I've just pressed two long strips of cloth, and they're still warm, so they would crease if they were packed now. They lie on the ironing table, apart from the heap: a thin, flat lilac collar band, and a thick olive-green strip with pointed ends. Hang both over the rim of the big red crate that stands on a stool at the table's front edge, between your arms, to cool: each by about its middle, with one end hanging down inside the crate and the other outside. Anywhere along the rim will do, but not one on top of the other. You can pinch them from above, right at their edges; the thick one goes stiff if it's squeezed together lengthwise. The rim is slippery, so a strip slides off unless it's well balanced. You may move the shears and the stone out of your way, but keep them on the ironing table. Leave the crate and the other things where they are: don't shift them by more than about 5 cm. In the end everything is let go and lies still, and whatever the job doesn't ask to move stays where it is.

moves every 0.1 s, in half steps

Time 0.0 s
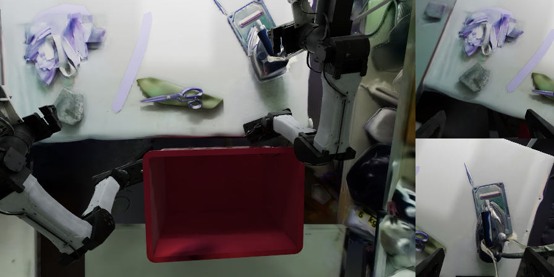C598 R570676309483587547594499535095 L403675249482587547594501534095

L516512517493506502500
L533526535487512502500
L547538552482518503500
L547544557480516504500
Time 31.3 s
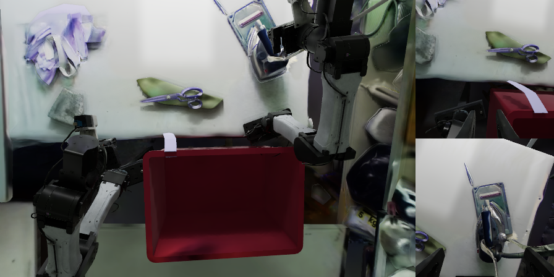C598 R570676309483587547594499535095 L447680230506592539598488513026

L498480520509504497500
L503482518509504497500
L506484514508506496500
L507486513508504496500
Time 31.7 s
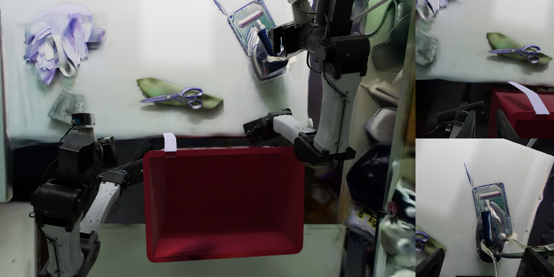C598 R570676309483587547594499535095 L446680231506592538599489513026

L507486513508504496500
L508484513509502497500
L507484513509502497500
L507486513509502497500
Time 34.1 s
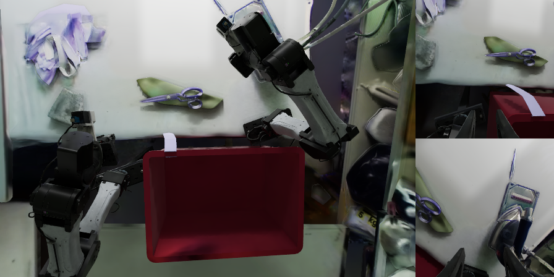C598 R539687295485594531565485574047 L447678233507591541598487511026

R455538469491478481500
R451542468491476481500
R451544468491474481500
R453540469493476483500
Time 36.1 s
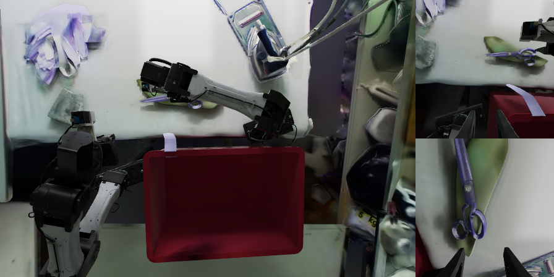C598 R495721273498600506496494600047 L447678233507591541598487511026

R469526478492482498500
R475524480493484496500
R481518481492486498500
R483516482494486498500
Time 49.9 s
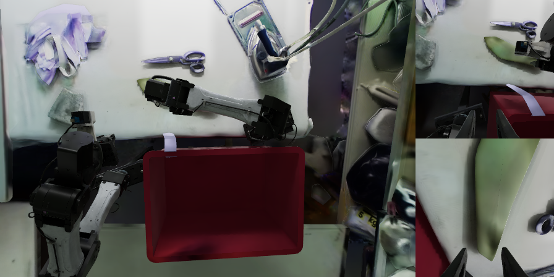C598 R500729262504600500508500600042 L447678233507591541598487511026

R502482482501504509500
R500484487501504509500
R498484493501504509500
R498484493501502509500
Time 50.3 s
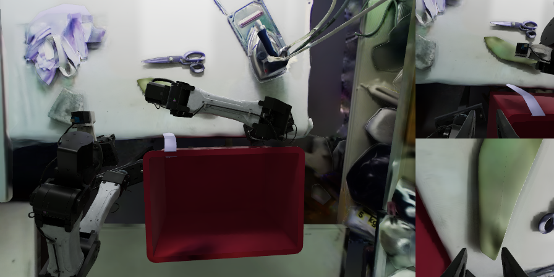C598 R500729261504600500509500600042 L447678233507591541598487511026

R500484494501502509500
R498484493501502509500
R498486493502500507500
R497490495
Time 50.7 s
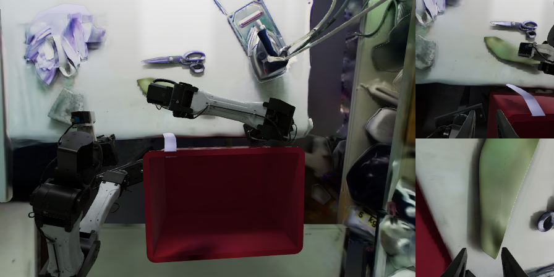C598 R500727260501600501510499600042 L447678233507591541598487511026

hold
hold
hold
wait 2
R498530499500500500492
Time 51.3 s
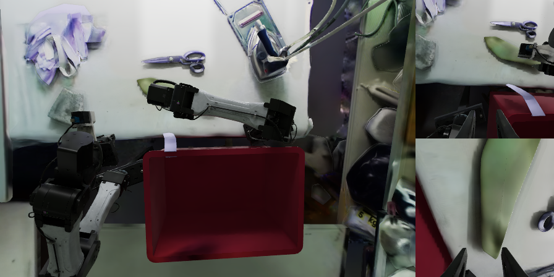C598 R500727260500600501510499600041 L447678233507591541598487511026

R497560497500500500492
R497564497500500500495
R490564497
R484560499
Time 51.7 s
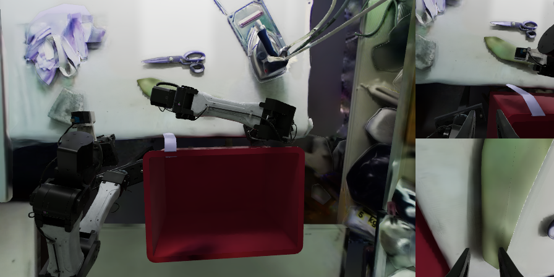C598 R501735259500600501510499600035 L447678233507591541598487511026

R485564500
R488562498
R490550499
R490544499
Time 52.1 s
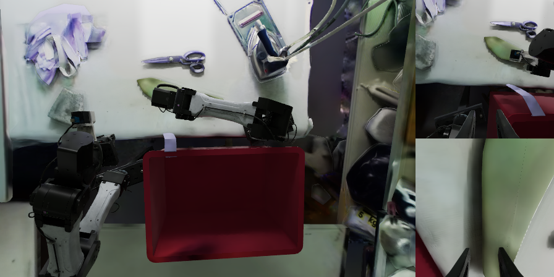C598 R500742259499600501510499600035 L447678233507591541598487511026

R492538500
R496540501
R500540500
R501538498
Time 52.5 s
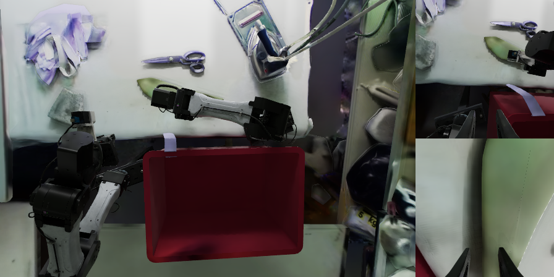C598 R499745259498600501510499600035 L447678233507591541598487511026

R501538498
R501534498
R503530499
R503524499
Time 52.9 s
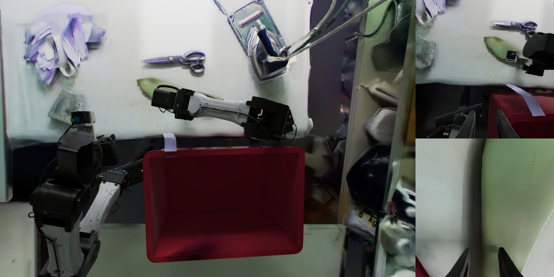C598 R499747259498600501510499600035 L447678233507591541598487511026

R503522499
R503520499498500493500
R505520497498500493500
R503516499
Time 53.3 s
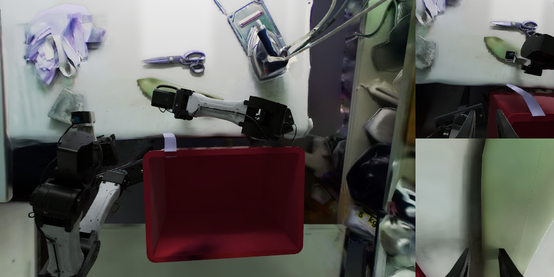C598 R499748259499600501510499600035 L447678233507591541598487511026

R501508498
R501506498
R500506500
R500506500
R501504498
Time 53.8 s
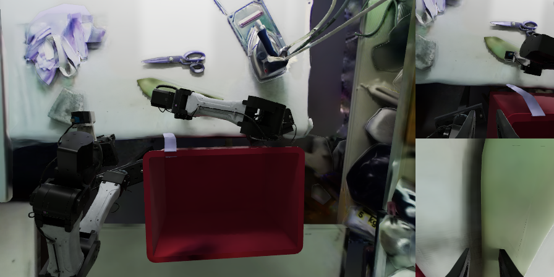C598 R499749259500600501510499600035 L447678233507591541598487511026

R503504499
R503504499
R503504499
R503504499
R503504499
R503504499
R503504499500500500466
R503504499500500500466
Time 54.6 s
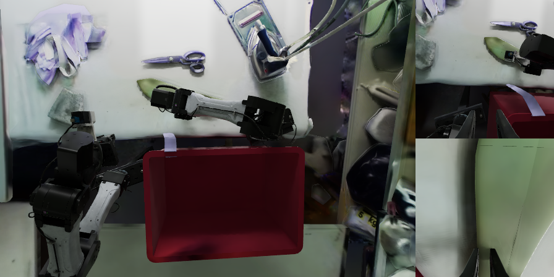C598 R499749259500600501510499600012 L447678233507591541598487511026

R504504495498500499486
R504500499500500500492
R504500499500500500492
R504500499500500500492
R504500499
R504500499
R504498499
R504498501
R504498501
R504498501
R504498499
R504498499
R504498501
R504498501
R504498501
R504498501
R504498499
R504498501
R504498501
R504472499501504498492
R505446497501508498492
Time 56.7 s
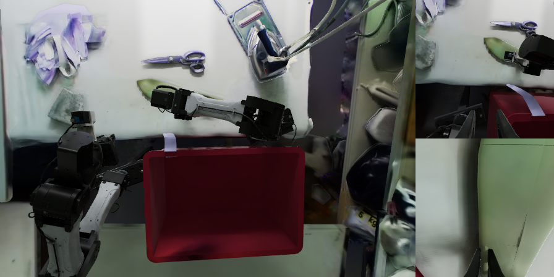C598 R499749259500600501511499599009 L447678233507591541598487511026

R504402495500516500492
R505362491501520503492
R501328490501528509492
R502358492503524509492
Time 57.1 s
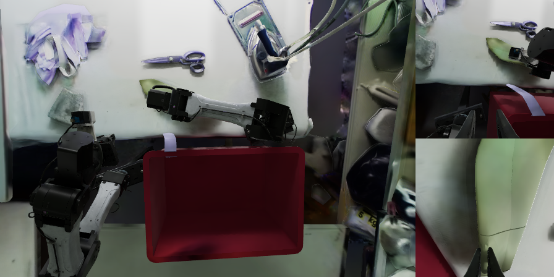C598 R498735257500600501519499598009 L447678233507591541598487511026

R509358492501528509492
R518368489500536508492
R517356486500544515492
R513354485499550523492
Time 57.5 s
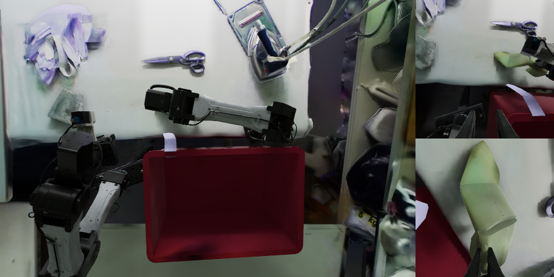C598 R498720256497600501535500594009 L447678233507591541598487511026

R516360484498552527492
R515372486497554529492
R513380485495554528492
R510380487495554530492
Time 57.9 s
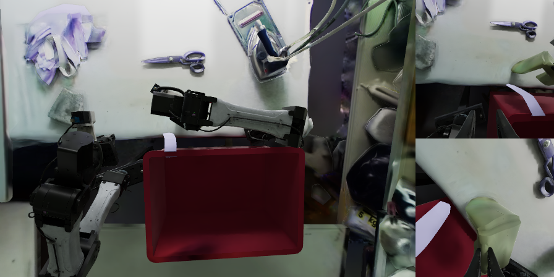C598 R500706253488599501557506582009 L447678233507591541598487511026

R508378488494554532492
R508376488492552533492
R510376488492552533492
R513378485490552532492
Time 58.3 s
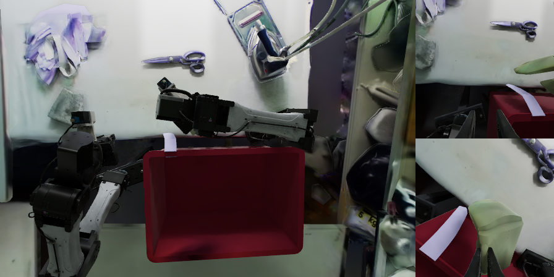C598 R499693250477597502574516565009 L447678233507591541598487511026

R516382482488554532492
R523392467487554529492
R529400455485554529492
R536418438484554524492
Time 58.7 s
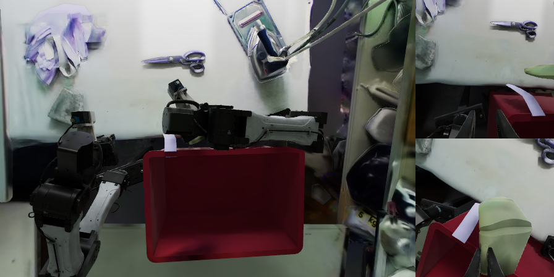C598 R501682242469595500585527546009 L447678233507591541598487511026

R539430437485552521492
R534440450490548518492
R528450465493542517492
R524456478495538517492
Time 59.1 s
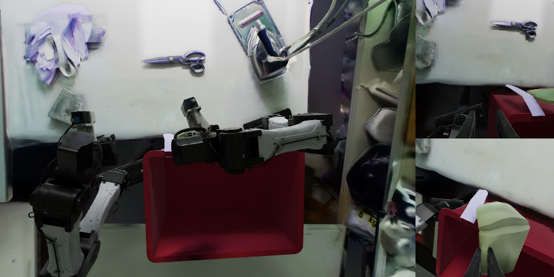C598 R504679230468595499591531528009 L447678233507591541598487511026

R521456486497532518492
R519458491499526516492
R518462495500522515492
R516466501502520513492
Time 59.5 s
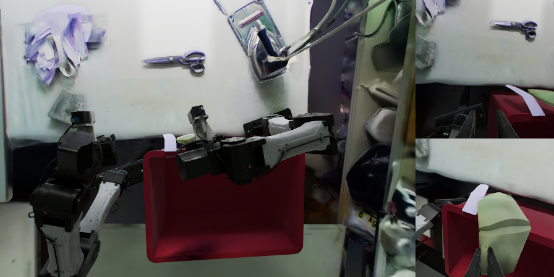C598 R506678225467594499593532519009 L447678233507591541598487511026

R516466503502518513492
R516466503502516513492
R516466503502514513492
R513466504502512515492
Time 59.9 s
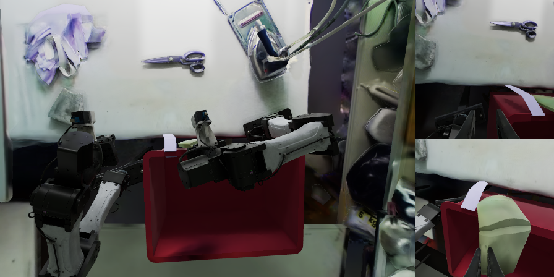C598 R507679222468595499594532514009 L447678233507591541598487511026

R512466510503510516492
R510466516504508514492
R509464519505508516492
R509464519505506516492
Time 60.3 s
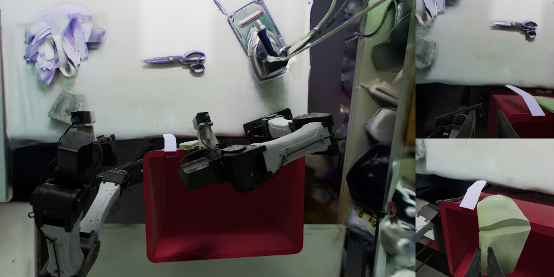C598 R507679221468595500594532512009 L447678233507591541598487511026

R509464519505506516492
R509464519503504516492
R505468516504504514492
R503478511503502509492
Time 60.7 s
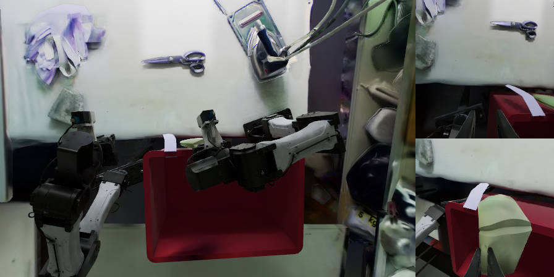C598 R509675223463593502592537511009 L447678233507591541598487511026

R496488505
R495496503
R496498499
hold
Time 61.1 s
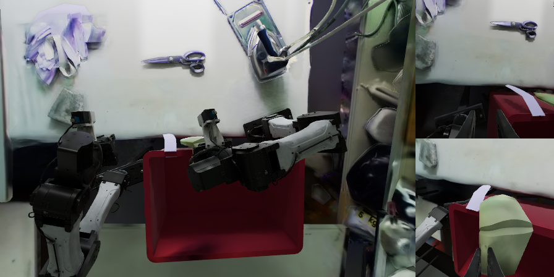C598 R509674224461592503592538511009 L447678233507591541598487511026

hold
hold
hold
hold
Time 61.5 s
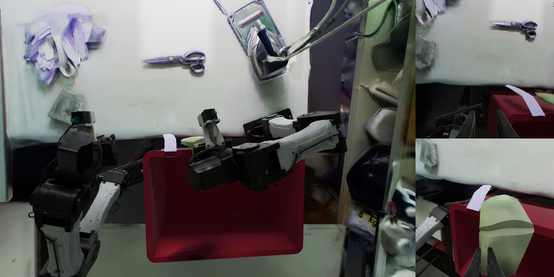C598 R509674224461592503592539511009 L447678233507591541598487511026

hold
R497520495506502494492
R499538489514504488492
R501564484524506482492
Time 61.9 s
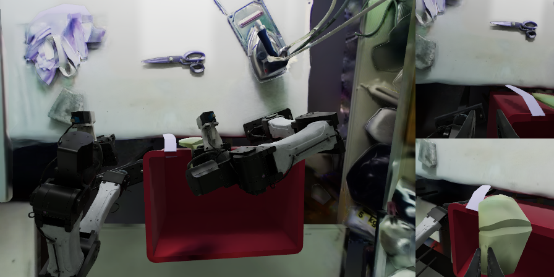C598 R508676222463593505592536512009 L447678233507591541598487511026

R505584485532508477492
R504590489533510475492
R500578494529512480492
R503566499526512485492
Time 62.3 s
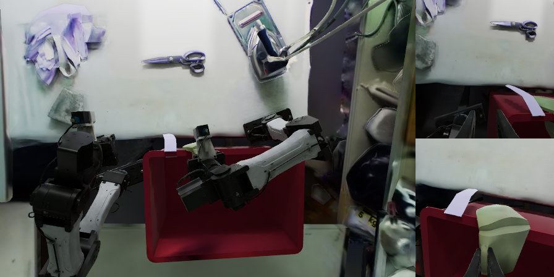C598 R509689218475595519596522515009 L447678233507591541598487511026

R503546503520510489492
R503536503517508493492
R503534503513506492492
R506536502514506490492
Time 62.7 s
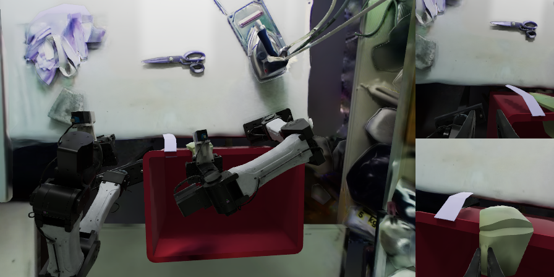C598 R508693217478594526597519513009 L447678233507591541598487511026

R508534502512504489492
R508532502511504491492
R510530503511502491492
R508530500509502490492
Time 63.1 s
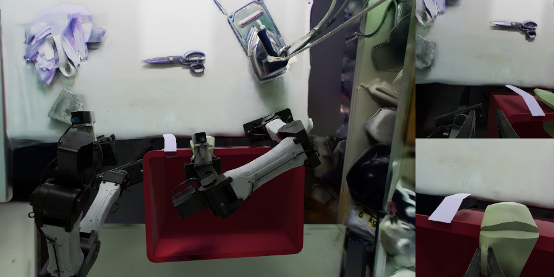C598 R508696216480594529598517513009 L447678233507591541598487511026

R508532500510502488492
R510528501507502490492
R512524502507502492492
R512518502504500493492
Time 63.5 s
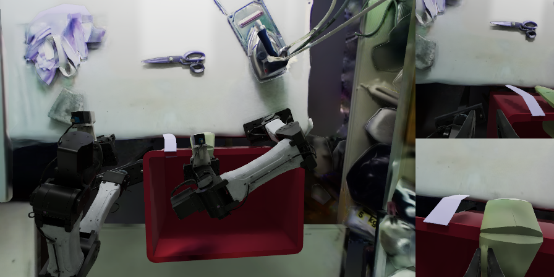C598 R508698216482593531598515512009 L447678233507591541598487511026

R512516502504500493492
R512514502502500492492
R512514502502500492492
R510512501502500492492
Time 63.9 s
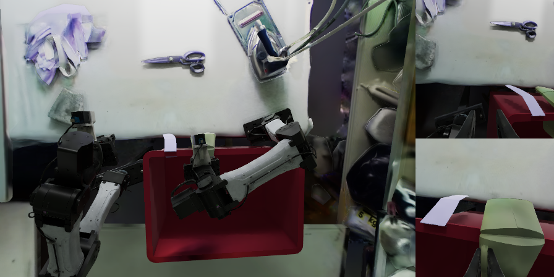C598 R508699216483593532598514512009 L447678233507591541598487511026

R508510500502500494492
R506508500
R506506500
R506504502
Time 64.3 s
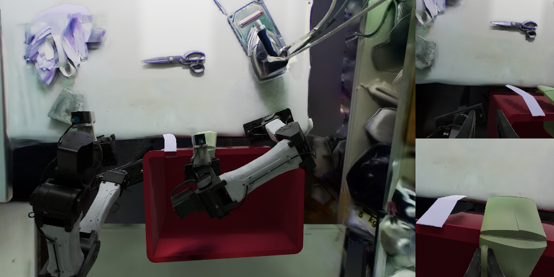C598 R508700216483593533598513512009 L447678233507591541598487511026

R504502501
R504502501
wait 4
R502500501499500497518
R502500501501500498518
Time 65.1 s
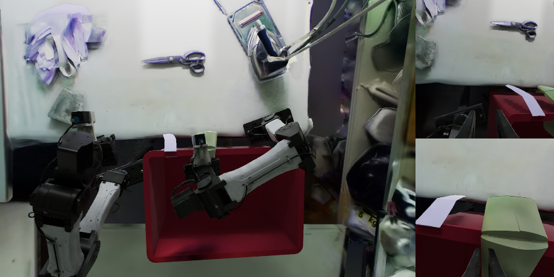C598 R509700216484593533598512512018 L447678233507591541598487511026

R502500501501500498515
hold
R501498503
hold
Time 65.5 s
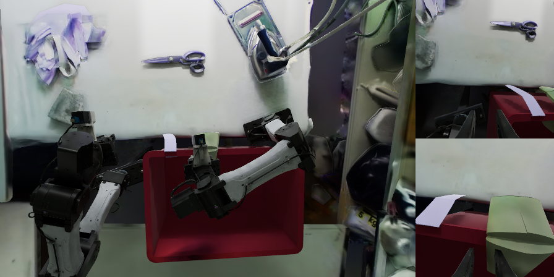C598 R509700216485593532599512512026 L447678233507591541598487511027

R501498503
hold
R503476497494498506500
R505456489488496513500
R516426495476494524500
R525398500465492533500
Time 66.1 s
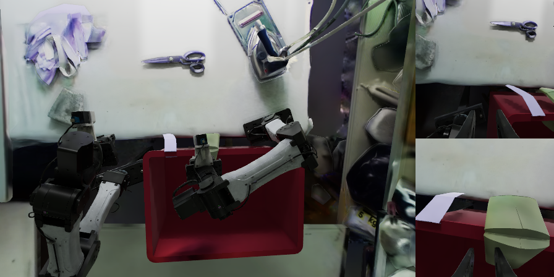C598 R511697215483594528598514513026 L447678233507591541598487511026

R535394523460492536500
R537408541461492530500
R533434550468492523500
R525462535476490516500
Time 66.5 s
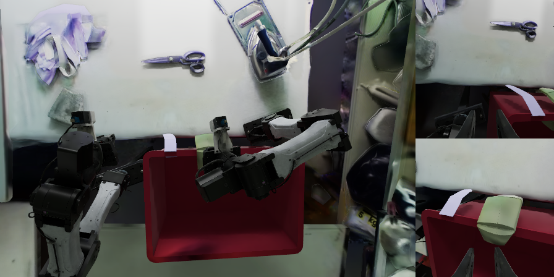C598 R518683223471595512595529508026 L447678233507591541598487511026

R516474524481488513500
R509476518484488512500
R505476516485490514500
R504476514487490515500
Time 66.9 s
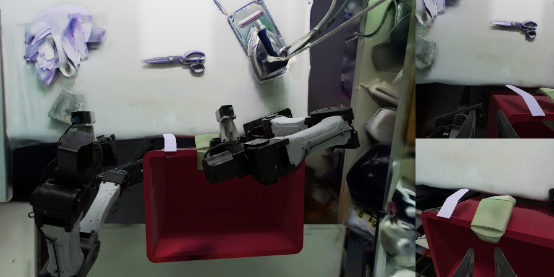C598 R522682227471595505595529508026 L447678233507591541598487511026

R503476511489490515500
R499478510491492516500
R498478508491492516500
R498478508493492517500
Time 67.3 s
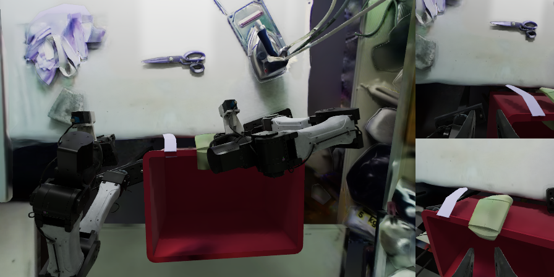C598 R524680229470595501595530508026 L447678233507591541598487511026

R497478510493494517500
R496480507493494515500
R492482504495494515500
R488484498497494516500
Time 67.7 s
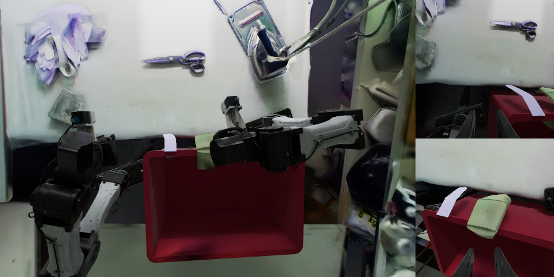C598 R525680231470595498595530508026 L447678233507591541598487511026

R486484498497494516500
R485484500497496516500
R485482500497496516500
R485484500499498516500
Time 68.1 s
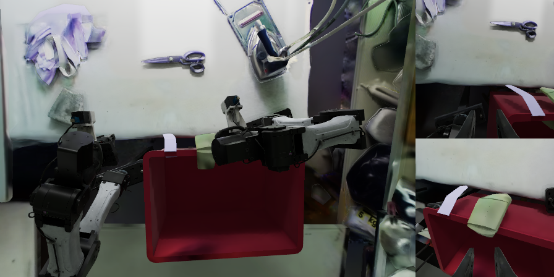C598 R526679231468595497594533510026 L447678233507591541598487511027

R484488497498498512500
R486494498500500508500
R490498499
R494500500
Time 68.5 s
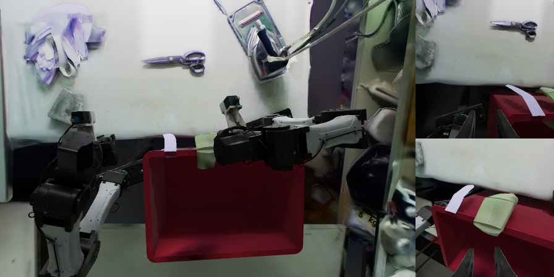C598 R524677231463593496592537510026 L447678233507591541598487511027

hold
hold
hold
hold
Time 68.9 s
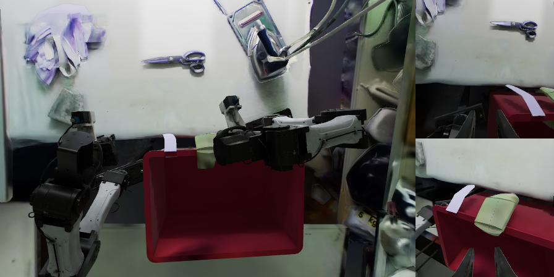C598 R524677231463593496592538510026 L447678233507591541598487511027

hold
hold
hold
hold
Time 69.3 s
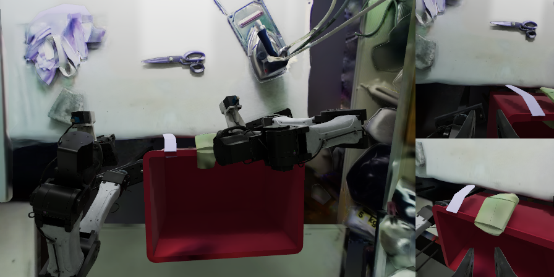C598 R524677231463593496592538510026 L447678233507591541598487511027

hold
hold
hold
hold
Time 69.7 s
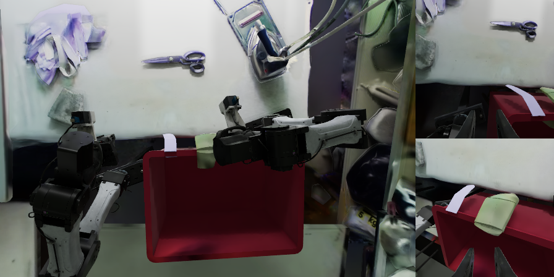C598 R524678231463593496592537510026 L447678233507591541598487511027

done
